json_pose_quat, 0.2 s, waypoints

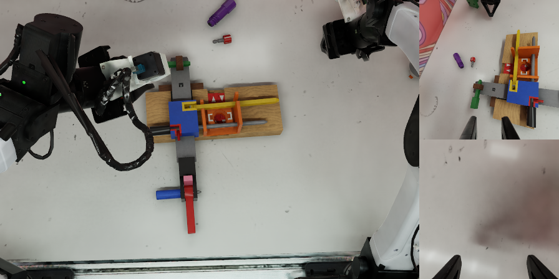R 468 -314 35, 31 9 -95, 24 -97 -1, 68. L 312 69 198, 41 -67 -62, -91 -25 -33, 23. Camera 0 0 854, 31 -5 -95, -3 -100 4
{"right": {"position": [0.468, -0.314, 0.035], "rotation": [0.026, -0.980, -0.116, -0.163], "gripper": 0.068}, "left": {"position": [0.312, 0.069, 0.198], "rotation": [0.125, 0.671, -0.600, 0.417], "gripper": 0.023}}

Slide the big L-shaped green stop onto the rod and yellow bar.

{"right": {"position": [0.523, -0.361, 0.080], "rotation": [-0.053, -0.959, 0.070, -0.268]}, "left": {"position": [0.312, 0.069, 0.197]}}
